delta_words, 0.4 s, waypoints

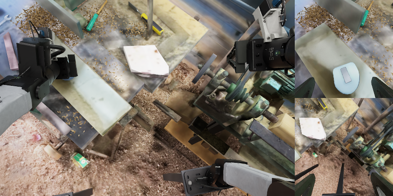R 287 421 273, -8 89 45, 99 2 14, 92. L -239 618 353, -5 69 72, 100 -1 8, 92. Camera 729, 8 93 35, 100 -9 0

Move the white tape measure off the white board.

L right 7 down 9 away 7 tipaway 1
